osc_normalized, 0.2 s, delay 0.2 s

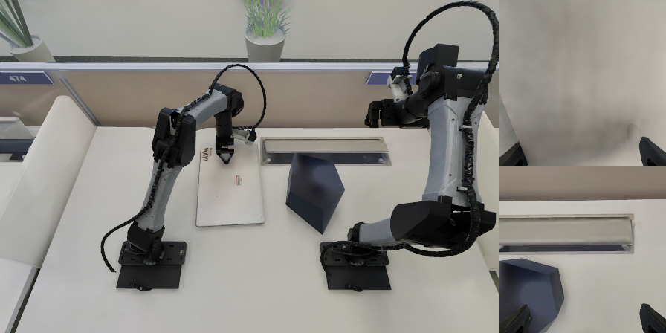R 280 -353 305, 45 0 -89, 0 -100 0, 93. L 368 101 26, -26 0 -96, -96 -7 26, 93. Camera -179 8 831, 52 0 -86, 0 -100 0

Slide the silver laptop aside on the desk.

[0.000, 0.000, 0.000, 0.000, 0.000, 0.000, -1.00, -0.002, -0.001, -0.005, -0.015, -0.043, 0.006, -1.00]
